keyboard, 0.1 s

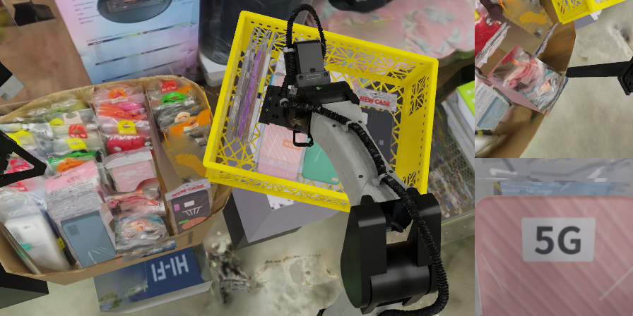R 168 860 364, 0 94 33, 97 8 -21, 75. L -247 677 212, 67 74 5, 65 -56 -52, 93. Camera 928, 8 95 30, 100 -8 0

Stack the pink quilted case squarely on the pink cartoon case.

R> x11
